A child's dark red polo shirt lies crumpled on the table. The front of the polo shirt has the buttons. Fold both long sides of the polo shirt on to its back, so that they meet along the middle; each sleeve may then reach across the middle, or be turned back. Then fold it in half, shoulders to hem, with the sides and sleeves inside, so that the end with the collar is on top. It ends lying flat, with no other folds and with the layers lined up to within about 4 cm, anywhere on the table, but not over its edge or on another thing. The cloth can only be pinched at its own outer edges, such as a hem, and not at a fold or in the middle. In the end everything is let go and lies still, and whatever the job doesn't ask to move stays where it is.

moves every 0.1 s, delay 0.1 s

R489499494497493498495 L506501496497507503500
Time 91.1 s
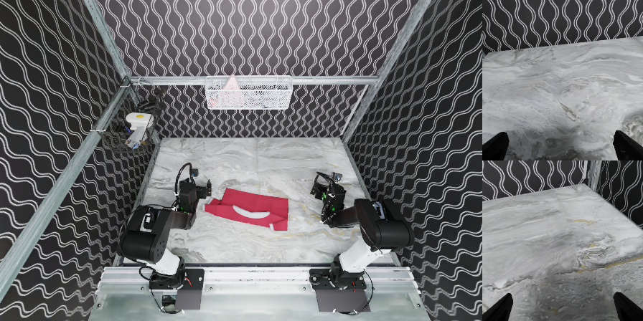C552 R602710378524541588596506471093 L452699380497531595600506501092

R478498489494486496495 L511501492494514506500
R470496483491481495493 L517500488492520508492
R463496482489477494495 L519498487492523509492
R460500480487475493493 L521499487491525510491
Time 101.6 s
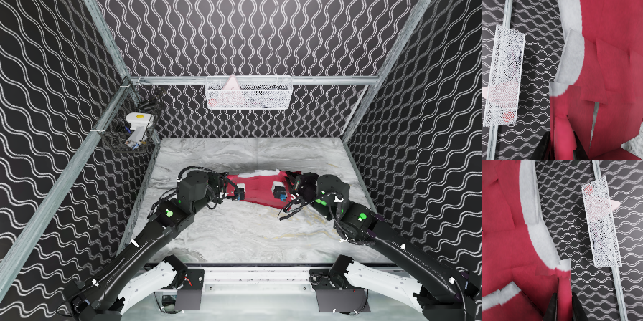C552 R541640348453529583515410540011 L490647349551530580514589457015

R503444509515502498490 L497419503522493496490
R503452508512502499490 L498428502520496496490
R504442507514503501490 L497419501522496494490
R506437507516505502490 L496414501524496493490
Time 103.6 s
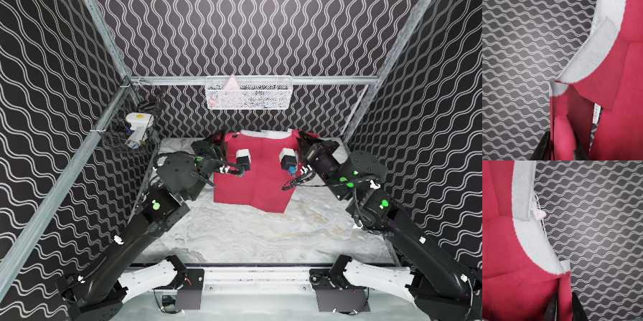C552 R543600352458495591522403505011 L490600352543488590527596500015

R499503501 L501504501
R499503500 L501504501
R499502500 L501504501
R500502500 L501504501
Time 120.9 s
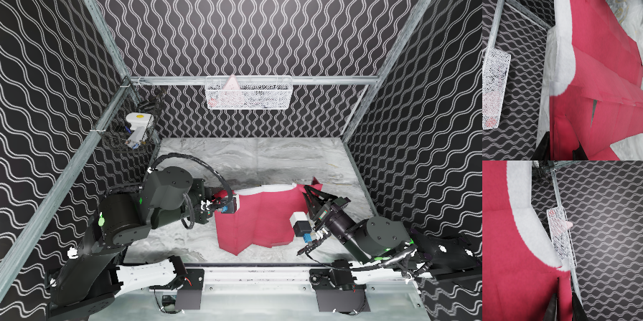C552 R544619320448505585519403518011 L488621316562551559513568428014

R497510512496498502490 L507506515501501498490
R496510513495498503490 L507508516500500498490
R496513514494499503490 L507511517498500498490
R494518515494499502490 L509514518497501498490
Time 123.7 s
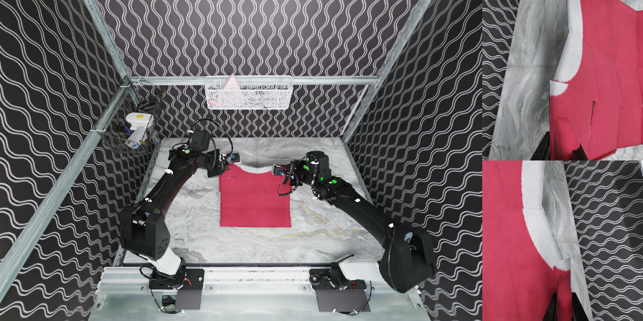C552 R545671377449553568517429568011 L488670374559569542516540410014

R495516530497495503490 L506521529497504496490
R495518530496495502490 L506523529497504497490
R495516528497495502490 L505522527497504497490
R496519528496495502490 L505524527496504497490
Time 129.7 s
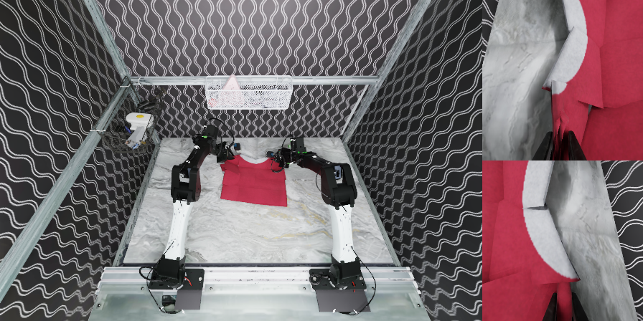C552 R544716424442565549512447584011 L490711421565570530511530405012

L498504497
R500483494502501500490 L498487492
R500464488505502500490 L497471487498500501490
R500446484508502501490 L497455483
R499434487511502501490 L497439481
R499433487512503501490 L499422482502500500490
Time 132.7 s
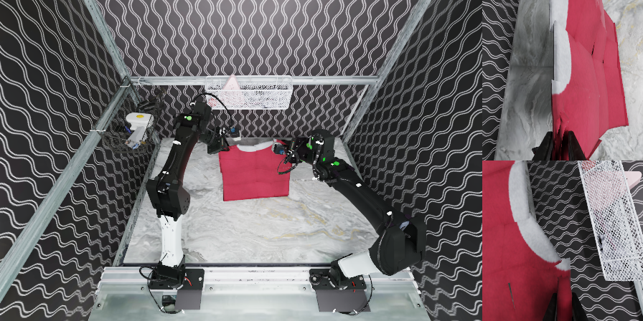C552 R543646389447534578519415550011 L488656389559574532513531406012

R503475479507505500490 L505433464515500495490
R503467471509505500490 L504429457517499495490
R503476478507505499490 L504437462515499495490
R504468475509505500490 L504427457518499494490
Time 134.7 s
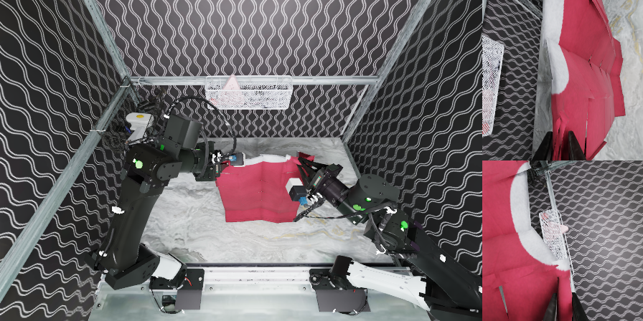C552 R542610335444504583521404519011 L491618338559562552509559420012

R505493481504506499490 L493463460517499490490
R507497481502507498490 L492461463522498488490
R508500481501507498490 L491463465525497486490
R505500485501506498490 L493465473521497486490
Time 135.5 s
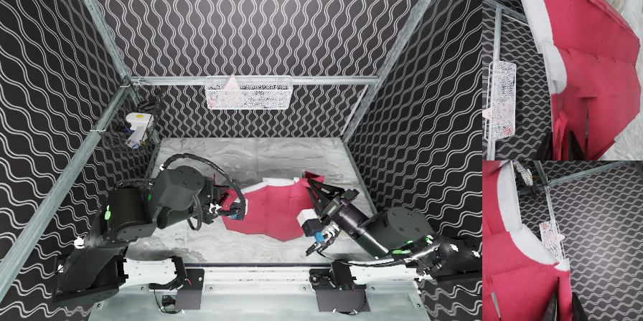C552 R543608316438500579520403516011 L493619314562551560498577436012

R506498496500508500490 L483461496513491479490
R505498497500508500490 L483463497511491479490
R503498494501505500490 L486466492509495480490
R502498494501505500490 L484466494507494480490
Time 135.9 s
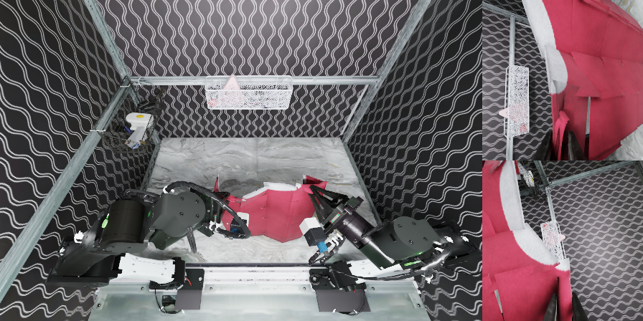C552 R544608312439501579520403516011 L493617310562543566499584446012

R502498495500505501490 L483467497506494480490
R501497495500505501490 L483470496505495480490
R500497495500504501490 L482472498504495481490
R500498495500504501490 L482473499502495481490
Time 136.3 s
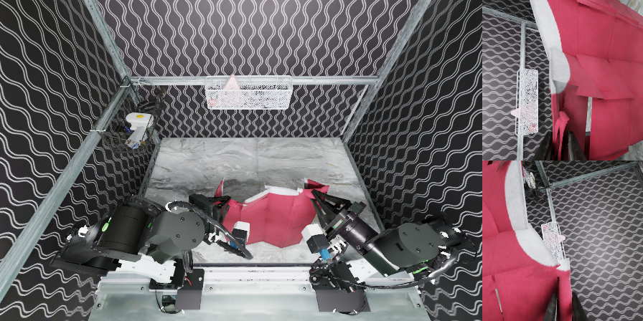C552 R545608310439501579519403515011 L494616306564535569501589454012

R499498498500504501490 L481474502500495482490
R499498500500504501490 L481477505498495483490
R500497502499504501490 L482478506497496484490
R499497501499504501490 L483479505497497485490
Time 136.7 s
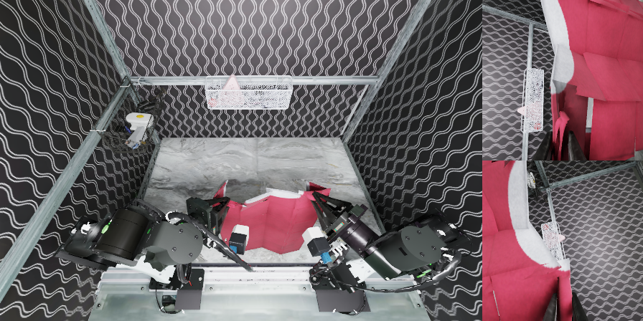C552 R545608308439500579519403515011 L493614305563531571505590457012

R498497501499503501490 L484480504497498485490
R498497500499503501490 L484480504497499485490
R497497500 L486481503497499486490
R498497500 L491485502498499489490
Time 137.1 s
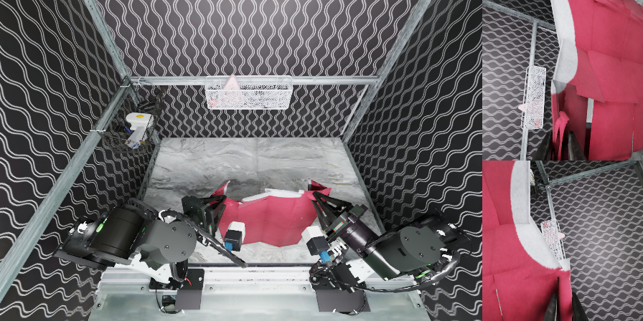C552 R545608309441501581519403515011 L490612306564528572510589457012

R499497500 L499491500499500494490
R501497501 L504495499
R501498500 L504498498
L503499499
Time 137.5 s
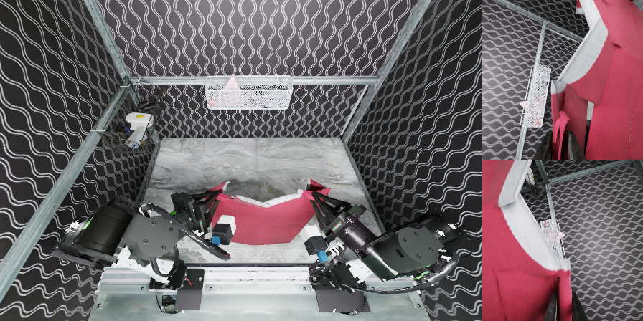C552 R544608309442501581520403515011 L488609307565523572518588456012

hold
hold
hold
hold
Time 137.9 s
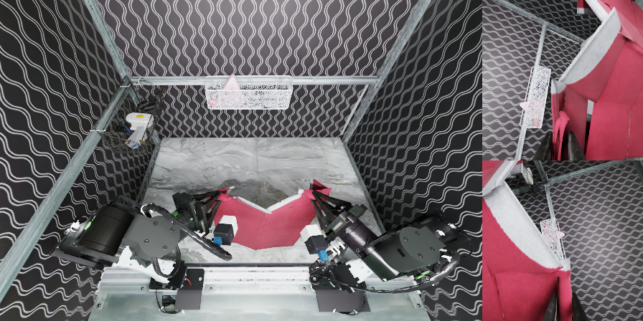C552 R545607309442501581521403515011 L489609306565523572519587455012

hold
hold
hold
hold
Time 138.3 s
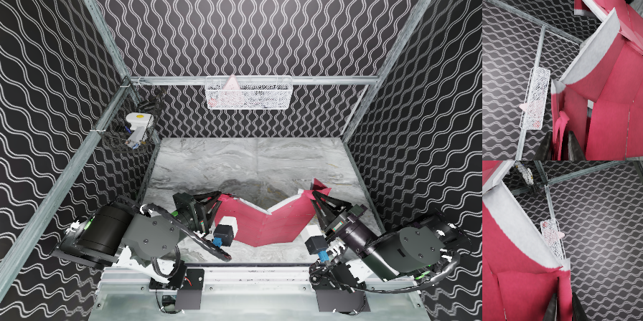C552 R544607309442501581520403515011 L489609306566523571518588455012

hold
hold
hold
hold
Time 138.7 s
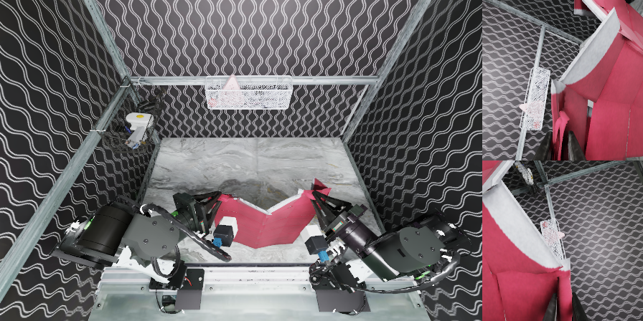C552 R544607309442501581520403515011 L489609306566523571517588455012

hold
hold
hold
hold
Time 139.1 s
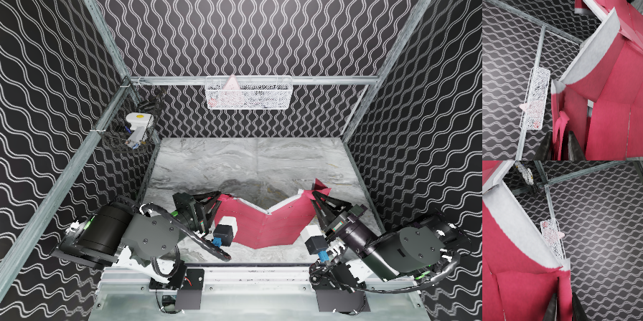C552 R544607309442501581520403515011 L489608306566523571518588455012

hold
hold
hold
hold
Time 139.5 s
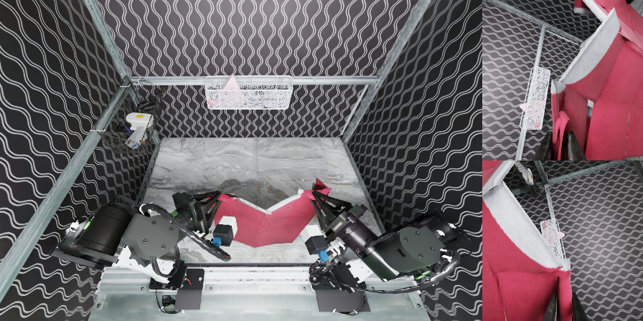C552 R544607309442501581520403515011 L489608306566523571518588455012

hold
hold
hold
hold
hold
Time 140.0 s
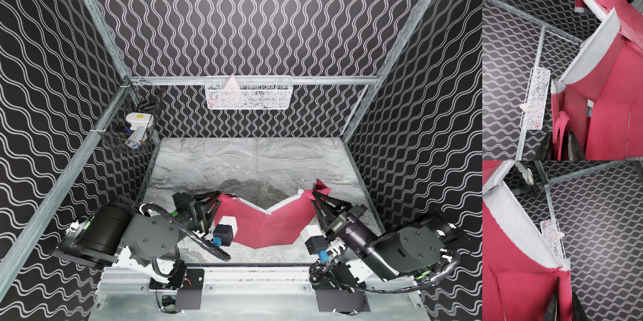C552 R544607309442501581520403515011 L489608306566523571518588455012

hold
hold
hold
hold
hold
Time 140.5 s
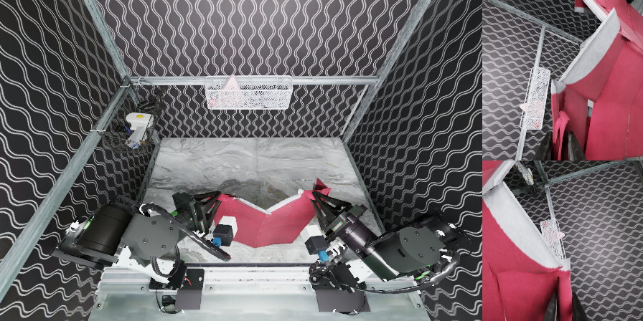C552 R544608309442501581520403515011 L489608306566523571518588455012

hold
hold
hold
hold
hold
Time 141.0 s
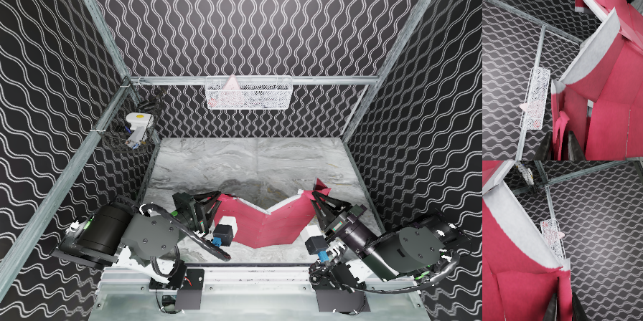C552 R544608309442501581520403515011 L489609306566523571517588455012

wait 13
R501503504500501500490 L499503503495499500490
R501506508500503500490 L499507507489499501490
R502508511499504500490 L500510508485500502490
R501508512499504501490 L504513505483503502490
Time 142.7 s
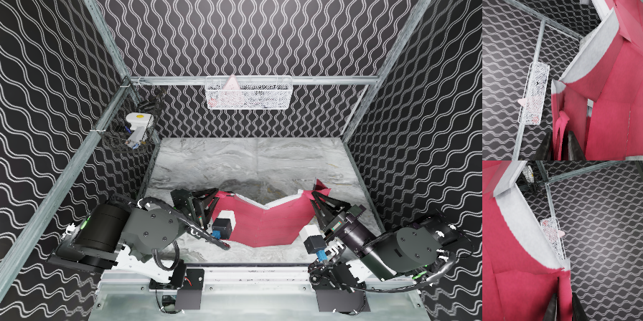C552 R545609310443501582520403515011 L487608309563526573520586452012

R500508511498503502490 L509517500481507503490
R500510511498502501490 L510518499480508503490
R500508511498502502490 L511517498480509502490
R500509511498502502490 L512517497481510502490
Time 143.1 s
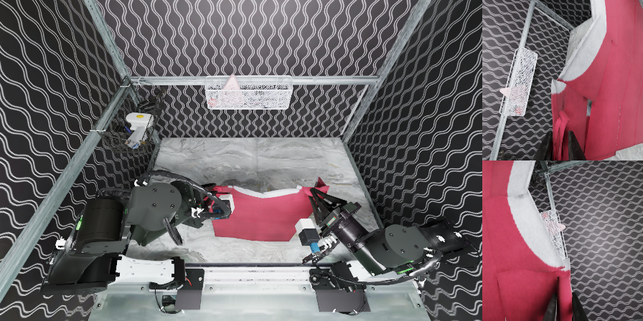C552 R545612313448502585520403514011 L485611314559539571522576439012

R499510511498502502490 L511517497481510502490
R499509512497502502490 L511515498481510502490
R499508515496502503490 L511514502484510501490
R499507518496501503490 L511514505487510501490
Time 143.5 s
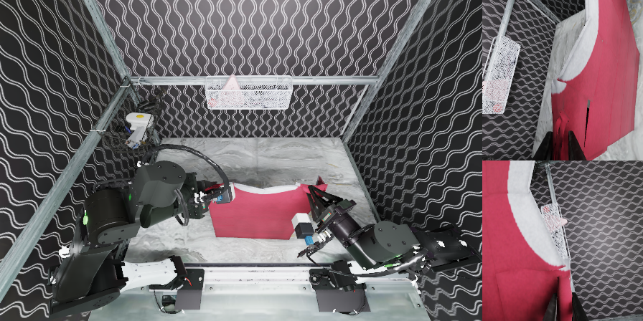C552 R546615317452503588520403514011 L485614317558551564522565427012

R498509521495500501490 L510514508490510501490
R496510522495499501490 L511512511491509500490
R494511522495498500490 L510509512493508499490
R491511521495497501490 L510508514493508499490
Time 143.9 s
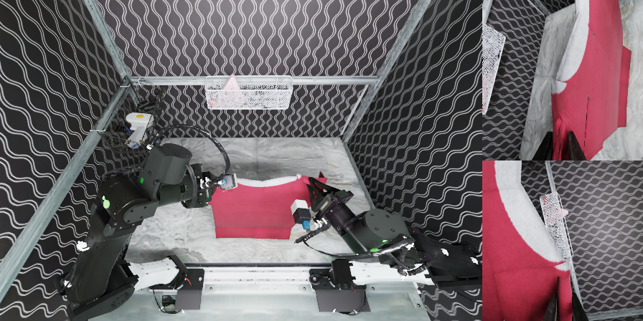C552 R548617325457505590523404516011 L486619324556559557521557420012

R490513523494495500490 L510510518494508499490
R490515525493494501490 L510511521494508498490
R490516525493494501490 L510513521494509498490
R488516521493493501490 L511512519495509498490
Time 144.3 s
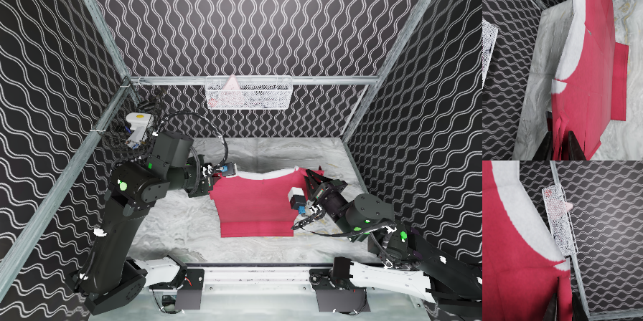C552 R549620334459509591522405520011 L485622331556563553521551417012

R487514517493492502490 L512511517496509498490
R489508511495493503490 L512507510498508497490
R492506509496494503490 L511505509499508497490
R493504508497495503490 L510504508499507497490
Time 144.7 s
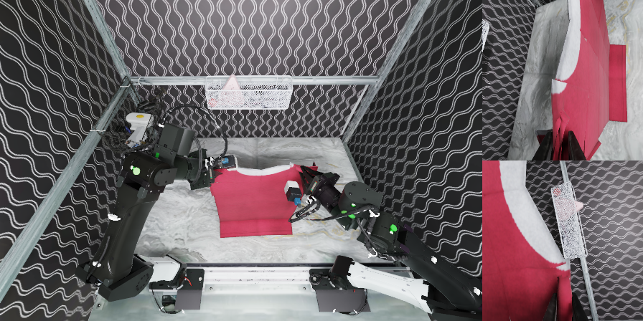C552 R547624340456515589520406526011 L486625337557566549519547414012

R495504510497497503490 L510506510498506498490
R495504510498498503490 L510507510498506498490
R495503509498498503490 L509506509498506497490
R497501509498498504490 L508504508499506497490
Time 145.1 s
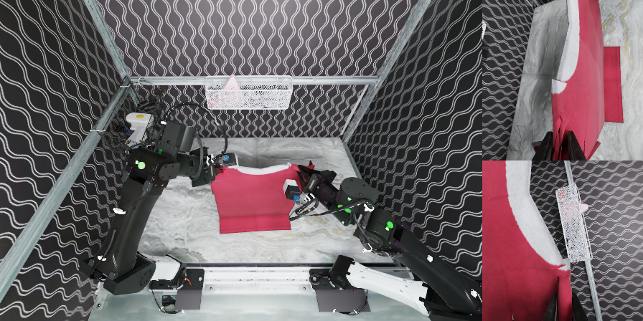C552 R546627342454518587519406530011 L486627340558567547518546413012

R498499510499499504490 L509504508499506497490
R498498508499499504490 L510505506499506498490
R497497505500499504490 L509504504499505498490
R497497504500499504490 L509502502499505497490
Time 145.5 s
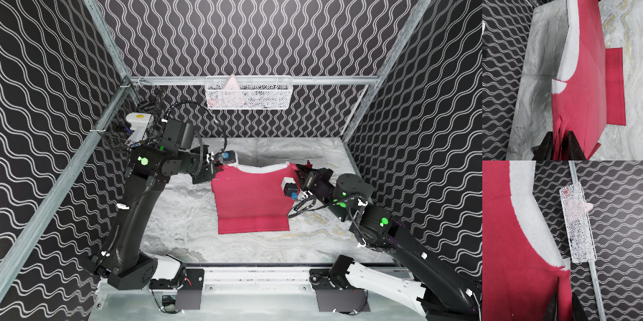C552 R545629345454521586518407532011 L486628342558567546518545412012

R499495503500500504490 L508501501499505497490
R500495503500500504490 L508501501499505497490
R500495503500500503490 L508501501500504498490
R500495502 L507501501500504498490
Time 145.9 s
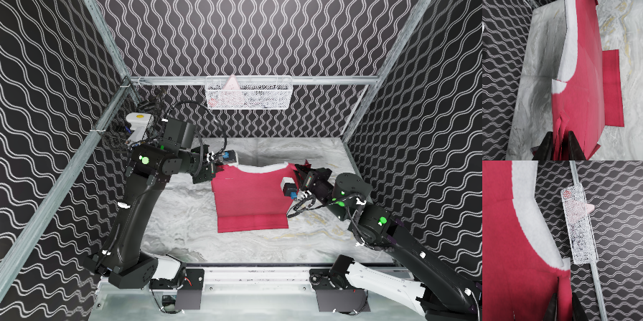C552 R545629345453521586519407533011 L487628342560566545517544412012

R499496501 L505501500
R499496500 L504502499
R500496500 L502502500
R500496500
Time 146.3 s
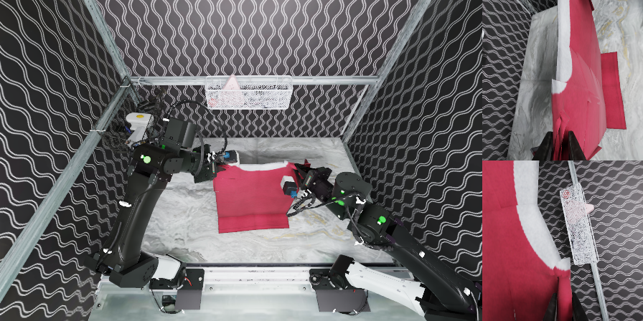C552 R545629345452520586520408533011 L488628342562565544515545412012

R501496500
R501496500
R501497500
R500498500
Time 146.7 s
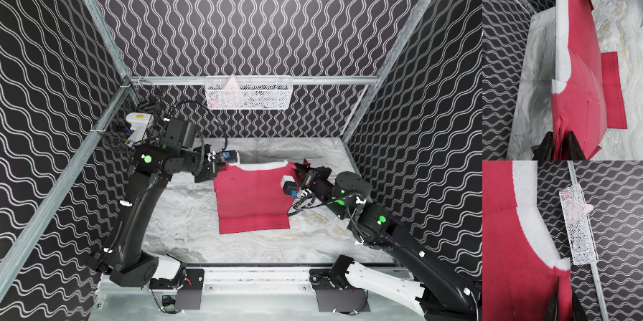C552 R545628346452520586520408533011 L488628342562565543515544412012

hold
hold
hold
hold
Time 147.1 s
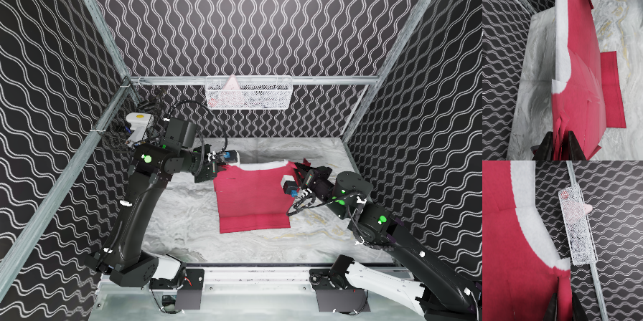C552 R545628346452520586521408533011 L488628342562565543515544412012

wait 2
R498505512498500500490 L497505512498500500490
R495510524496499500490 L495510524496500500490
R492517534494498500490 L493517534495501500490
R487521536492496501490 L492519537495502500490
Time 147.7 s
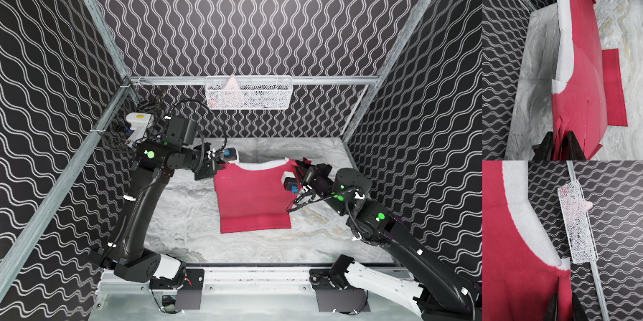C552 R546630352454522586521409535011 L487632349561568541516540410012

R487516522494495502490 L495510522498503499490
R486517519494495503490 L495509520501503498490
R486514518495495504490 L494511520502503497490
R487517521495496503490 L493514521501503498490
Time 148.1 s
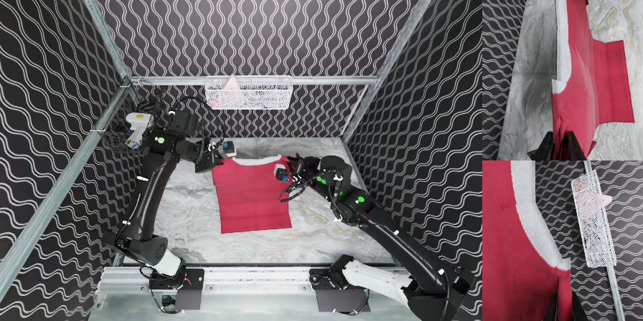C552 R542637360453530583519412543011 L485637356561570538515537408012

R486525524493496502490 L492523526499503498490
R485526524493496502490 L493527529498503499490
R486523522494496502490 L493525526498503498490
R486526524493496502490 L492525526499502498490
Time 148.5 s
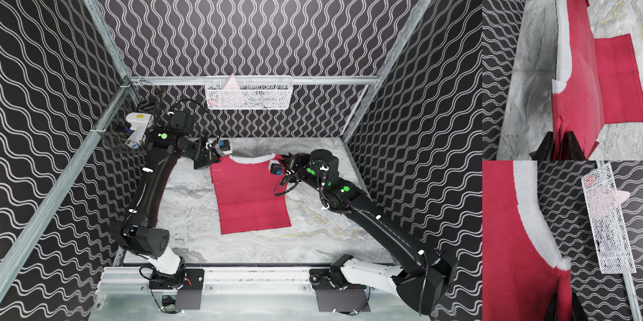C552 R539646368451536579518415550011 L481645364561570537515535408012

R486525525493496502490 L492526526499502498490
R487522523494497503490 L493523524499502498490
R486525523493497503490 L493526526499502498490
R486527523493496502490 L492528527498503498490
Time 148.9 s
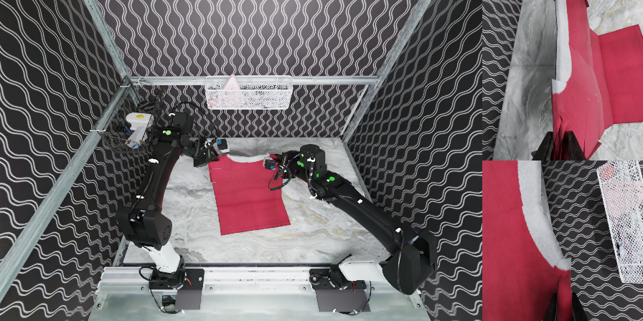C552 R535655376450542576518419556011 L478653373562571535514534407012

R487524523494497502490 L492526524498502498490
R488527524493497502490 L492527526498502498490
R488529524492497502490 L493526526
R489526522493497502490 L494522524499502498490
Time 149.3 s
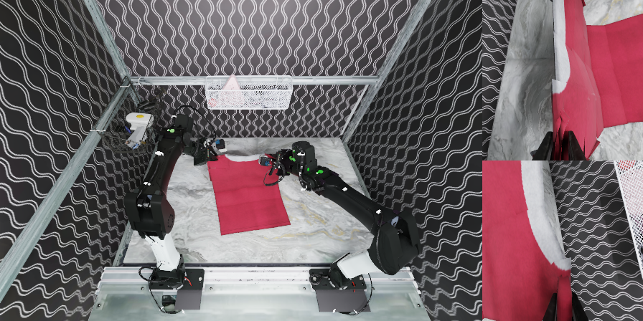C552 R532663384448547572517424562011 L475663381562572532513531406012

R492530523493497502490 L496524526
R494532523493496502490 L498524528499502498490
R495529522494496502490 L500520526
R497531523493497501490 L502520528499501498490
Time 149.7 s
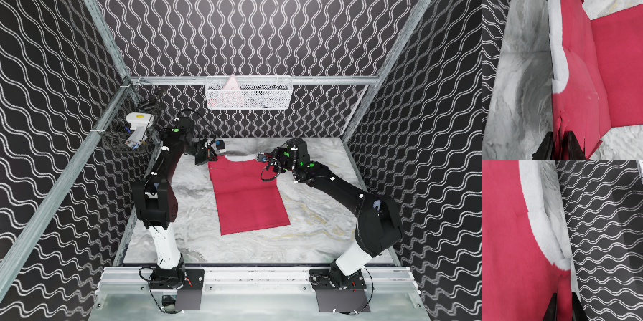C552 R530672393447551568517428567011 L474674389562573529512528405012

R498532523493496501490 L503522528
R499529521494496501490 L503520527499501498490
R502534522493496501490 L506524526498501498490
R503536522493496500490 L508524527498501498490
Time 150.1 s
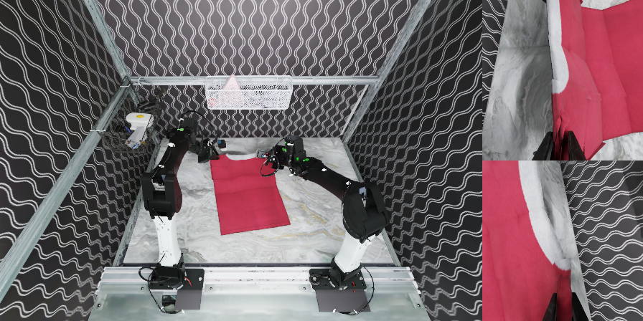C552 R531681402446554565517432571011 L474682398562573528512527404012

R502533520494495500490 L509521524498501498490
R506535520494495500490 L513522522498501498490
R509536519494495500490 L517523521498501498490
R509533518494496500490 L519520519498501498490
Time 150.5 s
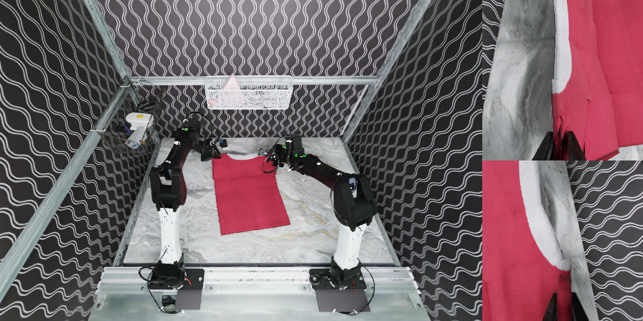C552 R533689410445556562517436574011 L475691406562573528511527404012

R512535518494496499490 L522522519497501498490
R513537517493495499490 L523524519496500498490
R512536514493495499490 L521522516496499498490
R515541513492495499490 L521523512496499499490
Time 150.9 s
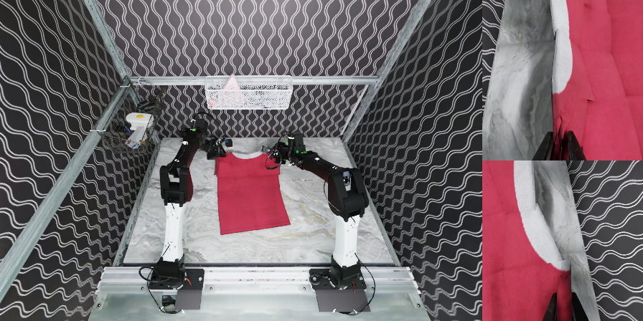C552 R537696419444557561517436575011 L481698414563572528510528404012

R514542509491495499490 L520521509496498499490
R512540507491495499490 L518517510
R507534501491495499490 L513513508
R505530498492495499490 L510511506499498500490
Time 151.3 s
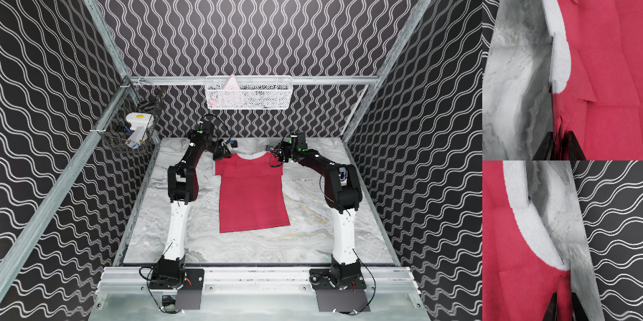C552 R543703426444558559517438577011 L487704418564572526510527404012

R504527497493496499490 L508509505
R504527498493496500490 L509509504500498501490
R506528497492497499490 L509512503
R505528496492497499490 L508513503
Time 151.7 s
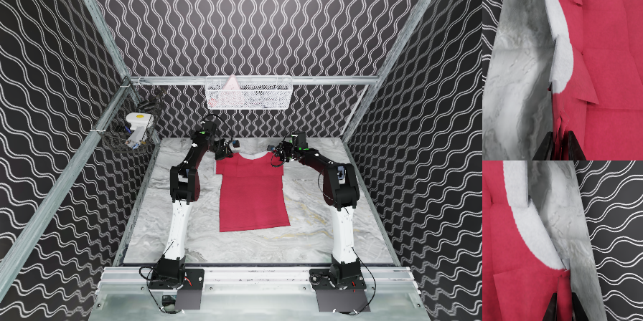C552 R545706429443559557516439578011 L489704420565571529510529405012

R504526495492497499490 L507514501497498501490
R503525494493497500490 L505514501497497501490
R503525495493497500490 L505511502498497501490
R504526494493497500490 L506510502
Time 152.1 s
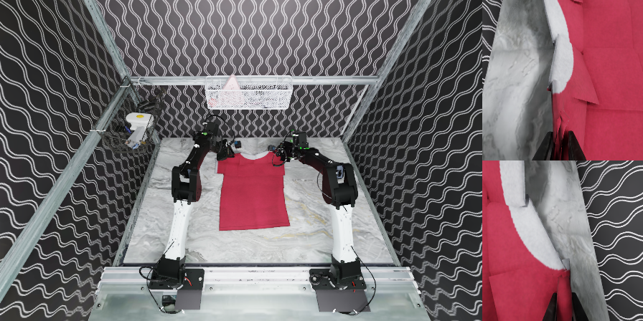C552 R546709431443560557515440579011 L491706421564571530511530405012

R503523493493497500490 L505510500
R501521491493497499490 L504510498497499501490
R499519490493497499490 L502510498497499501490
R499518491494497499490 L502508499497499500490
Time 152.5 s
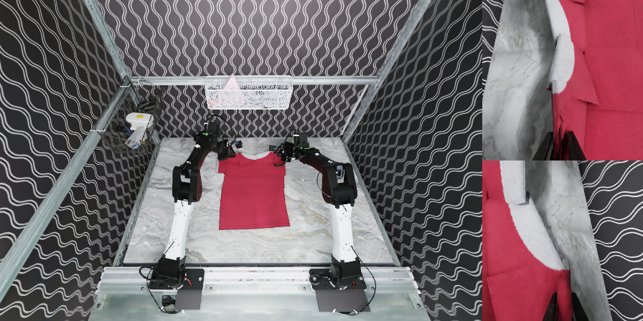C552 R547710432443560556515440579011 L492707421564571530511530405012

R499520490493497500490 L502508498497499501490
R499521489493497500490 L502508498497499501490
R499518491494498500490 L502507498
R500512493496499500490 L501503499
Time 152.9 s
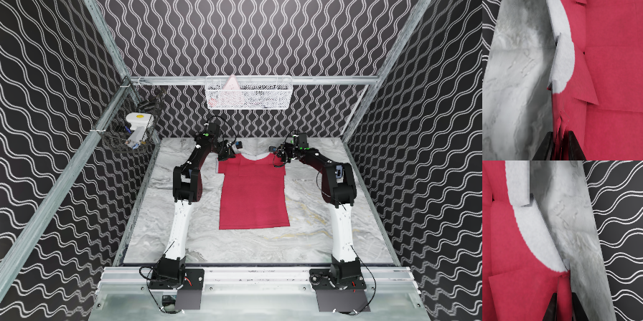C552 R547712431442561554514443581011 L492709421564571529511529405012

R500506496
R500503497
R501503498
R501503498 L499501498
